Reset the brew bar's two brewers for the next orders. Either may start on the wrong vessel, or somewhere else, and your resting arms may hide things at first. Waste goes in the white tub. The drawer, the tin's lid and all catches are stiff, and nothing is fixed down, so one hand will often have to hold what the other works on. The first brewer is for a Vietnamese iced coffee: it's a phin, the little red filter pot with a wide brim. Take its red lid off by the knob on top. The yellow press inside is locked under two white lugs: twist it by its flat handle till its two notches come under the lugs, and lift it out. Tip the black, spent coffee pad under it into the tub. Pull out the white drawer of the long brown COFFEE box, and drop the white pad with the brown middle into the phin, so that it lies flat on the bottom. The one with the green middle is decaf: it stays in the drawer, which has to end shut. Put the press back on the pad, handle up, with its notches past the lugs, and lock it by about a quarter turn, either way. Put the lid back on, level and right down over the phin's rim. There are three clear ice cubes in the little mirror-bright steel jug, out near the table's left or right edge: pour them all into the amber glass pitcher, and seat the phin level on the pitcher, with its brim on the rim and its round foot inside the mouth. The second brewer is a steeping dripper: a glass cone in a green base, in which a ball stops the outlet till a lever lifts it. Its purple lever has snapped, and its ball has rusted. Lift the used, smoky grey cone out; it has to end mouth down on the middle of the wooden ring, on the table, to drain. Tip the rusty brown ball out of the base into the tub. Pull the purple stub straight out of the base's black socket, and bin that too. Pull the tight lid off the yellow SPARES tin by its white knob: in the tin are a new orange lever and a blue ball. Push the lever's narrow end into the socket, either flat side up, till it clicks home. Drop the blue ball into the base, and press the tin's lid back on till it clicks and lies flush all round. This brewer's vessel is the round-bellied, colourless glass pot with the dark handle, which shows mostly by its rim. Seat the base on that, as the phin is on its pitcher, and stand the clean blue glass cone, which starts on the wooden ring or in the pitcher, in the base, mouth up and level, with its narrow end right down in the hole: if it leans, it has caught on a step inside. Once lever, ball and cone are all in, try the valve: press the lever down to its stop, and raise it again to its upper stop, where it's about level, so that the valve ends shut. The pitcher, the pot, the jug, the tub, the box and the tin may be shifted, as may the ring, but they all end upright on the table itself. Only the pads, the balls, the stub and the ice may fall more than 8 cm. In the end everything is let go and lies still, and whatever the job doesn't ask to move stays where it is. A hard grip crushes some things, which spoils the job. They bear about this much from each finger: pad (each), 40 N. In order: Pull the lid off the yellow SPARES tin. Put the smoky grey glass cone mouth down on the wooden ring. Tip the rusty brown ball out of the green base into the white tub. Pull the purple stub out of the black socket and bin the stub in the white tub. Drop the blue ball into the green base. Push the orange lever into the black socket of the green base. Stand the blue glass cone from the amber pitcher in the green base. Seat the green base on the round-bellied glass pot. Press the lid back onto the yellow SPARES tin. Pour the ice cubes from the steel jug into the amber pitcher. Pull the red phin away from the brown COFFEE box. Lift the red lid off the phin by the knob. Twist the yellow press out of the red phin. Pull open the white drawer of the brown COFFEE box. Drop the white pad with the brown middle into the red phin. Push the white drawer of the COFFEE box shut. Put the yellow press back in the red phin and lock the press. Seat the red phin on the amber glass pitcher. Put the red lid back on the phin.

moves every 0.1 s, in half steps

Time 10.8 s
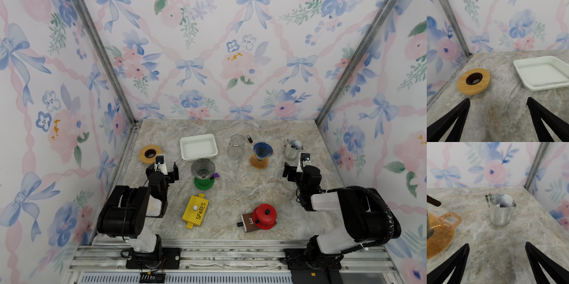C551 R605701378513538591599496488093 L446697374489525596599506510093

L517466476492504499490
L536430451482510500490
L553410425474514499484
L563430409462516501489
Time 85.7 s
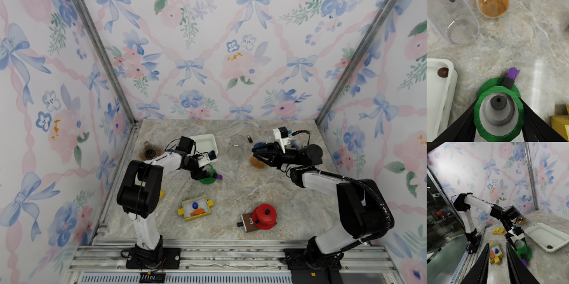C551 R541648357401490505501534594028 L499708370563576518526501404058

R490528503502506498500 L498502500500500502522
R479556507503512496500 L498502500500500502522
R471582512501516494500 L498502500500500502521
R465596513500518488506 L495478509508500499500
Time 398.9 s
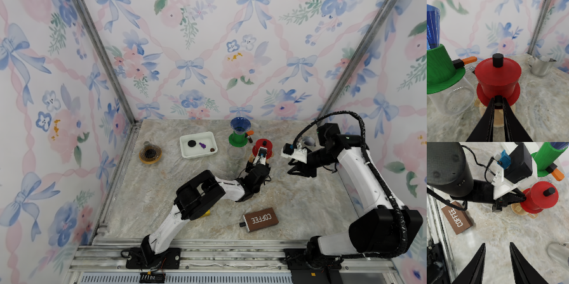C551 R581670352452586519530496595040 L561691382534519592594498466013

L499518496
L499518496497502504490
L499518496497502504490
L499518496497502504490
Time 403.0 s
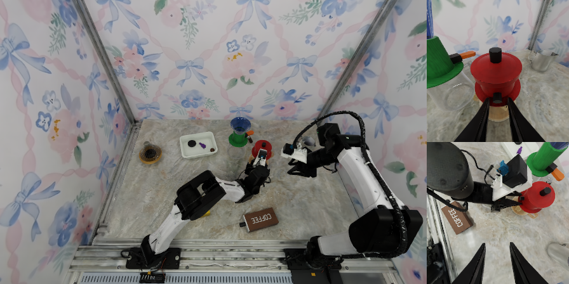C551 R581670352452586519530496595040 L561694381534523591594500465029

L488456467
L488436469
L498392484509498489500
L521334503520498469500
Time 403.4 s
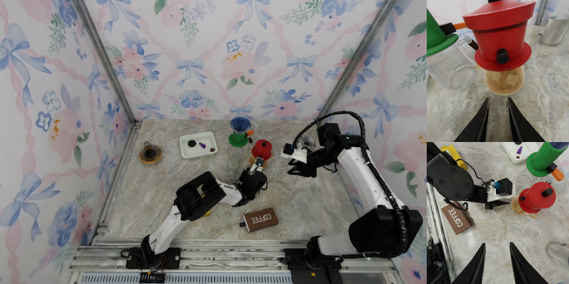C551 R581670352452586519530496595040 L555707376529538588592512464029

L526316513525496458500
L528322514527496456500
L528336514527496458500
L528340516527496456500
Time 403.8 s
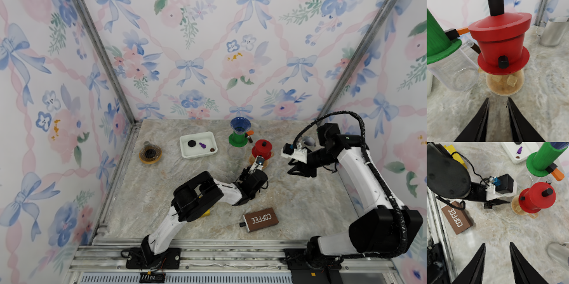C551 R581670352452586519530496595040 L555705376529538588592513464029

L530336516527496456500
L528344516527496456500
L524366513523498463500
L513408508518498471500
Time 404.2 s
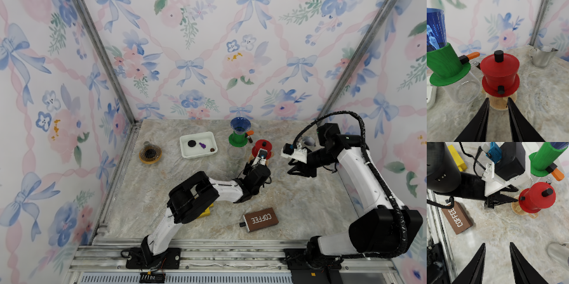C551 R581670352452586519530496595040 L558689378532527591594504466029

L507454505510500483500
L504486503505500489500
L504498501503500494500
hold
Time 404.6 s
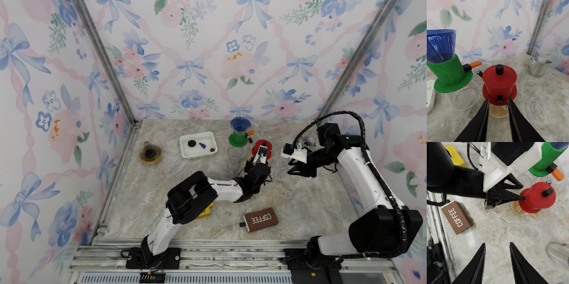C551 R581670352452586519530496595040 L559684378533521592594499466029

L502506500
L500512498
L500514498
L500516498
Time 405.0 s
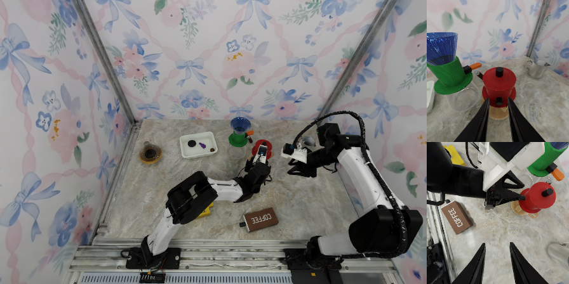C551 R581670352452586519530496595040 L559683378533520592594498466029

L500516498
L500516498
L500516498
L498514500
L500514500
L500514500
L498514500
L498512500
L498506500
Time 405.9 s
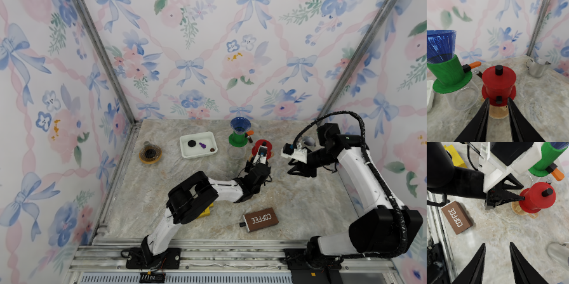C551 R581670352452586519530496595040 L559684378533520592594498466029

L498504500
L498504500
L498504498
hold
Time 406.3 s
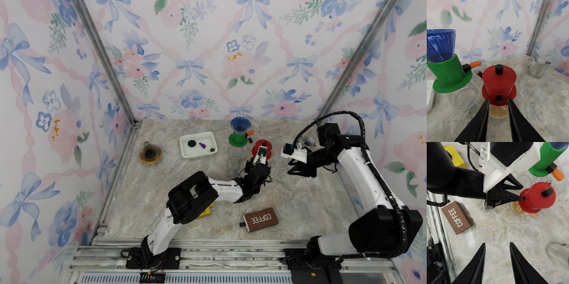C551 R581670352452586519530496595040 L559684378533520592594498466029

done
